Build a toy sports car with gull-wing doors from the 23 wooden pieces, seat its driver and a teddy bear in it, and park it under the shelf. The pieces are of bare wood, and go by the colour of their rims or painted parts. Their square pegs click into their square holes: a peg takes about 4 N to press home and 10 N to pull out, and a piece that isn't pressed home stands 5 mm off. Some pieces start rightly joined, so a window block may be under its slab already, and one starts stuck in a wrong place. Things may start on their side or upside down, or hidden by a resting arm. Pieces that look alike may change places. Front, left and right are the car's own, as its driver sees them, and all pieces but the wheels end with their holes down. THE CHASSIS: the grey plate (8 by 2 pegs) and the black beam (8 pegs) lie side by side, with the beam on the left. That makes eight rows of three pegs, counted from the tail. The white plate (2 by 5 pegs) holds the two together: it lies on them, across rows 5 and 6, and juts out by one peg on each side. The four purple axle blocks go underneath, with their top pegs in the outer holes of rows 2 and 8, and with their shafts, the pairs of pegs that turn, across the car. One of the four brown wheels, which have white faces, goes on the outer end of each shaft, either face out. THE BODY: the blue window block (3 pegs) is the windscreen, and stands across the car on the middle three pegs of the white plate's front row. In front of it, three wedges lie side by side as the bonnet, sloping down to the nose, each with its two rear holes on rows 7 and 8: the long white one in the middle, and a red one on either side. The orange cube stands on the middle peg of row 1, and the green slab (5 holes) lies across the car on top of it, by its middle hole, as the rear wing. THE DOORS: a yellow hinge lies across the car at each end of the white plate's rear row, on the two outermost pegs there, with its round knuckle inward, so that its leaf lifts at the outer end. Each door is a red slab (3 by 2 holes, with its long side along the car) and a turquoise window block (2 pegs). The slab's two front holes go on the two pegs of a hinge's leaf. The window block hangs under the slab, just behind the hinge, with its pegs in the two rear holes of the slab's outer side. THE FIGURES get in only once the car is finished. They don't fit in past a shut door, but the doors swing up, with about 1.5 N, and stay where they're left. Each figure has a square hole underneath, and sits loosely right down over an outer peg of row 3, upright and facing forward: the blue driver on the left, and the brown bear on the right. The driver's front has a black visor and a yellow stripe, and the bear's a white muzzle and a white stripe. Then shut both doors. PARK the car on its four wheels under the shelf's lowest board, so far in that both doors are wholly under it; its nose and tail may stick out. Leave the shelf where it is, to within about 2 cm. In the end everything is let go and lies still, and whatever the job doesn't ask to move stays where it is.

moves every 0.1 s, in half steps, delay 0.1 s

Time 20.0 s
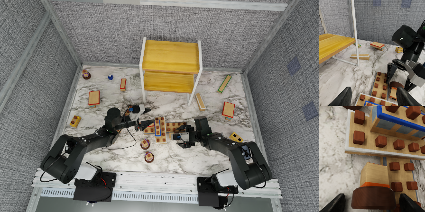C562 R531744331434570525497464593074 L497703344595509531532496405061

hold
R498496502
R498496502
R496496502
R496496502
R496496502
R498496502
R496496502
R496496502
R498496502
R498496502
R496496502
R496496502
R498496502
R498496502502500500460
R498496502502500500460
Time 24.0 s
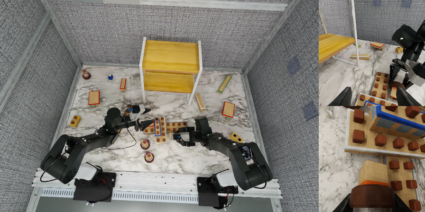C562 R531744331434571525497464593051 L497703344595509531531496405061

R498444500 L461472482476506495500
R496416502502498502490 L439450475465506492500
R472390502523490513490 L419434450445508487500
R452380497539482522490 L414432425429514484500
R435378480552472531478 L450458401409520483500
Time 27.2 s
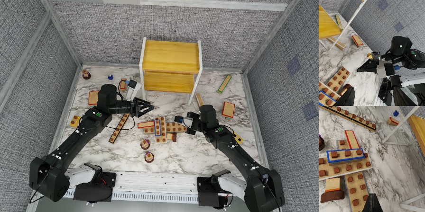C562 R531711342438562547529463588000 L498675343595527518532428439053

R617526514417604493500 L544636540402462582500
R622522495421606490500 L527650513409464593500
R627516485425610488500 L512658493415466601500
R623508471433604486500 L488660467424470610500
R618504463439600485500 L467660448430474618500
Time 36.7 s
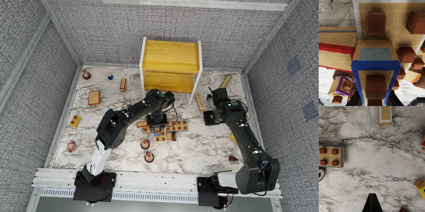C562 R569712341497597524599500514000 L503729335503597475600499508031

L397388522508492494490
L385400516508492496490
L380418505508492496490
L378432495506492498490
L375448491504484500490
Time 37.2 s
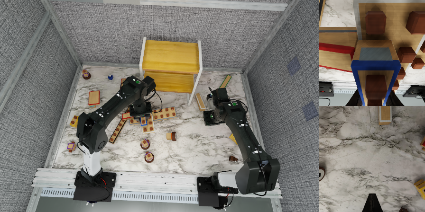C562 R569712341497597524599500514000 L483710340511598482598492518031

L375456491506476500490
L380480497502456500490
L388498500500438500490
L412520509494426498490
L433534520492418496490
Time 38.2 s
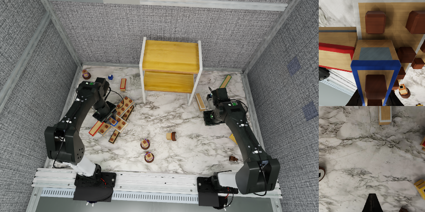C562 R569712341497597524599500514000 L445716340520597486554501584031

L493558518502472496490
L501542520506488496490
L503528520506494496490
L503514518506496496490
L503508512504496496490
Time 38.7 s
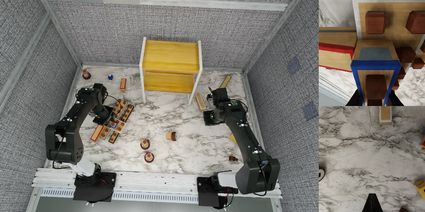C562 R569712341497597524599500514000 L443725341522597488541502591031

L502506508
L502504506
L502502506
L502502504
L502502504
L502502504
L506516504
L514538501496498496490
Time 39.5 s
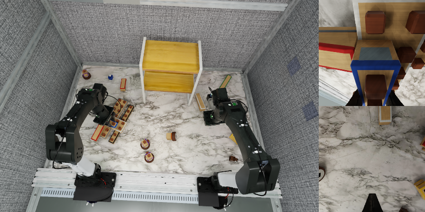C562 R569712341497597524599500514000 L443725342522597490540500592031

L518548501496498498490
L516538503
L512526507
L508514508
L506512504
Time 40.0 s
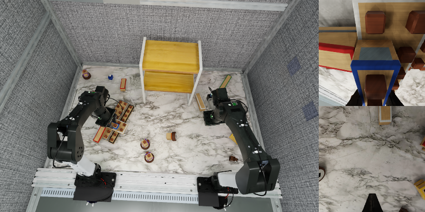C562 R569712341497597524599500514000 L444730342523597490538501592031

L506512500
L506510500
L506510500
L506510500
L506510500
L506510500
L506510500
L506510500
L506508500
L504506500
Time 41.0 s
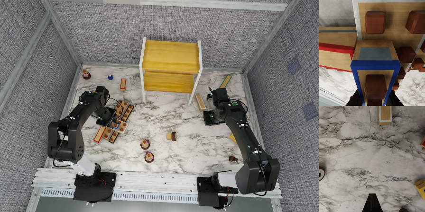C562 R569712341497597524599500514000 L444731342523597489538501592031

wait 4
L500500500498502498490
L496502504498506498490
L494502504498506500490
L496498506500506500490
L496492506
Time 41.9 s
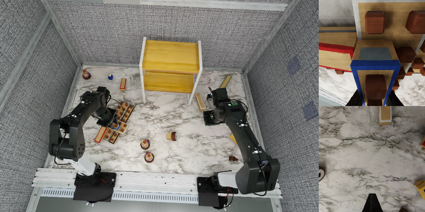C562 R569712341497597524599500514000 L445733342523596487540503592031

L496490506
L496490506
L496490506
L496490506
L496490506
L496490506
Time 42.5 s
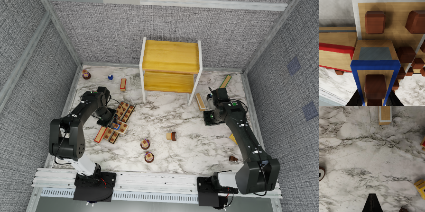C562 R569712341497597524599500514000 L445733342523596487541503591031

L496492504
L496496502
L496498498
L496498498
hold
L496498498
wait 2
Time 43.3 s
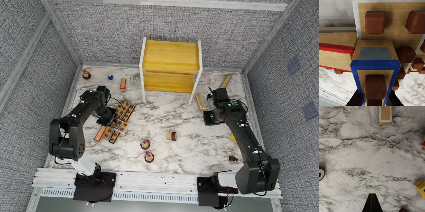C562 R569712341497597524599500514000 L445732343523596487542502591031

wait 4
L500502502
L500504504
L500506504498500500490
L500508504
L500512502
L500514500
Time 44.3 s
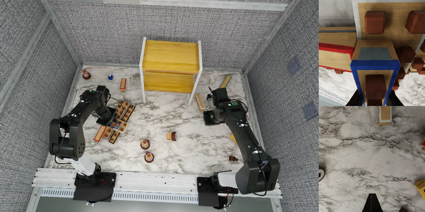C562 R569712341497597524599500514000 L444732343523596487541502591031

L500516500496500500490
L500518500
L500518502
L502518502496502500490
L500518502
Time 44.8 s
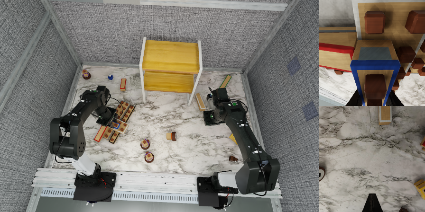C562 R569712341497597524599500514000 L445733343524596486541503591031

L500518500
L500518498
L500518498
L500518496
L500518498
L500518498
L500518496
L500518498
L500518498
L500518498
L500518498
L500518498
L500516498
L500500500500500500490
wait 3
L500498498
L500494494504498502490
L500488494
L500480494
L500478494
L500474494
L500474494
L500474496
L500474498
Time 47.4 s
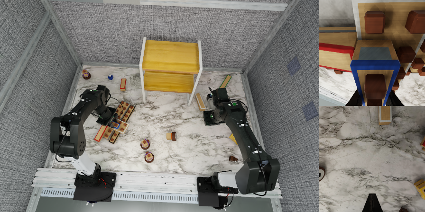C562 R569712341497597524599500514000 L445733343524596485542503591031

L502474498
L502474500
L502474500
L502474500
L502476500
L502474500
L502478500
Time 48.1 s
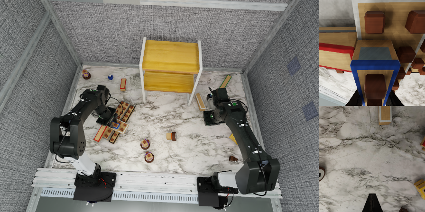C562 R569712341497597524599500514000 L444732343524596485542504591031

L502482500
L502484500
L502484500
L502484500
L502484500
L500484500
L500486502
L500492502
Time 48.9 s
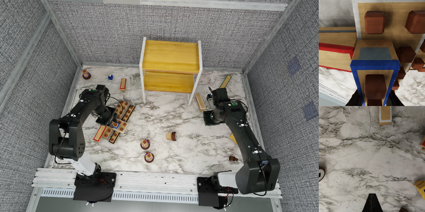C562 R569712341497597524599500514000 L444730343524596487541502591031

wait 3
L500500500
L498504498500504502490
L496508498
L498508498
L498506498
L500506498
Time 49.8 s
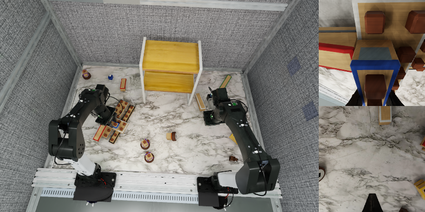C562 R569712341497597524599500514000 L444730343523596487541502591031

L500506498
L500506498
L500506498
L500506498
L500506498
L500506498
L502508498
L504512498
L504514496
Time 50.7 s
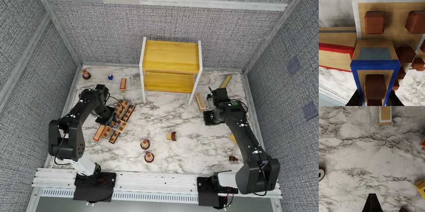C562 R569712341497597524599500514000 L444730343523597487542502591031

L504512496
L502508498
L502506500
L502506500
L502504498
L502504498
L502506498
L502506498
L502506498
L502504498
L502504498
L502504498
L502504498
L502504498
L502504498
L500504498
hold
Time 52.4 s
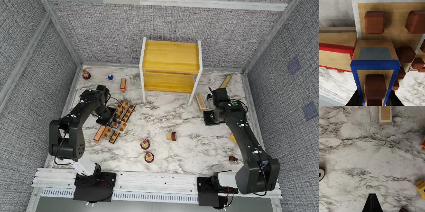C562 R569712341497597524599500514000 L444731342523597487543502590031

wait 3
L500506500
L500508500
L500512500498502500490
L500512502496502500490
L502514502
L502514502494502500490
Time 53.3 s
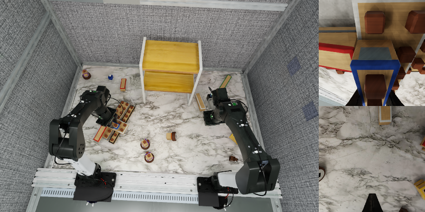C562 R569712341497597524599500514000 L444732342523596487543502590031

L502514502
L502516502
L502520502494502500490
L502522502492502500490
L502522502492502500490
L500500500500500500490
L500500500
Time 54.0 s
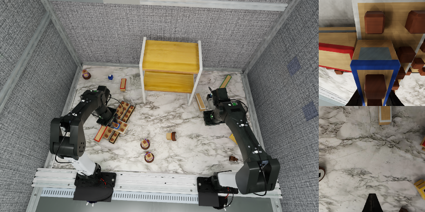C562 R569712341497597524599500514000 L445733343524596486543503590031

L498500500
hold
L496510496496502502490
L494522492492502502490
L498522492494502502490
L500522492494502502490
L502520496494502502490
L504522498494502502490
L502520502494502502490
L502520504494502502490
L498520504494502502490
L494520506494502502490
L492520502494502502490
L490520499494502502490
L492520496496502502490
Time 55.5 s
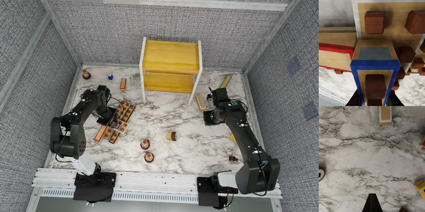C562 R569712341497597524599500514000 L445733343524596485542503590031

L494520492496504502490
L496524494494504502490
L498524496494504502490
L498524496494504502490
L496524496494502502490
L496524496496502502490
L496524496496502502490
L496524496494502502490
L496524496494502502490
L496524496494502502490
L496524496494502502490
L496506496500502502490
L494488496506500502490
L494482496
L494476496
L496472498
L496470498
L498472500
L498474502
